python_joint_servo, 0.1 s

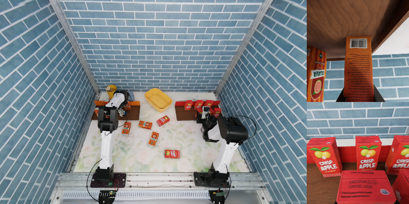R joints -5 117 33 72 -7 -2, 460 -334 73, 97 1 -22, 2 -100 2, 46. L joints -4 142 120 -77 -50 83, 459 398 77, -3 77 -64, -100 0 4, 29. Camera -116 51 890, 64 -1 -77, 0 -100 1
right.servo_j([-0.090, 2.044, 0.570, 1.251, -0.115, -0.040])
right.gripper.move(0.046)
left.servo_j([-0.077, 2.479, 2.097, -1.336, -0.869, 1.443])
left.gripper.move(0.029)

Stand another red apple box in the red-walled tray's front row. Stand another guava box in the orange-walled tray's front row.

right.servo_j([-0.090, 2.040, 0.571, 1.238, -0.114, -0.040])
right.gripper.move(0.059)
left.gripper.move(0.050)
